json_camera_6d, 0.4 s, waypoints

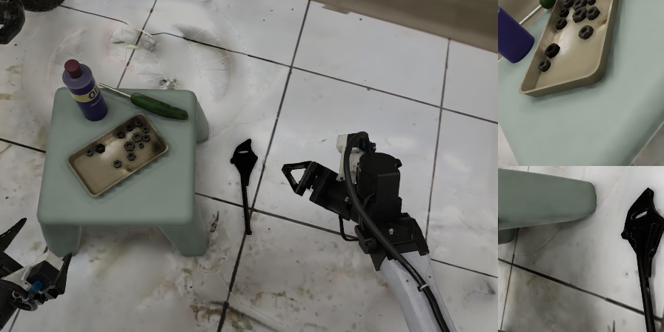R 103 20 922, -60 -34 72, 66 30 69, 92. L -346 129 815, 35 -70 63, 60 68 42, 92. Camera 1071, 8 -38 -92
{"right": {"position": [0.103, 0.020, 0.922], "rotation": [0.454, -0.890, -0.043, 0.655, 0.301, 0.693], "gripper": 0.092}, "left": {"position": [-0.346, 0.129, 0.815], "rotation": [0.723, -0.225, -0.653, 0.596, 0.682, 0.424], "gripper": 0.092}}

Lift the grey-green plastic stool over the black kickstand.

{"right": {"position": [0.027, 0.012, 0.950], "rotation": [0.558, -0.815, 0.156, 0.358, 0.406, 0.841], "gripper": 0.092}, "left": {"position": [-0.311, 0.150, 0.842], "rotation": [0.732, 0.299, -0.612, 0.276, 0.692, 0.667], "gripper": 0.092}}
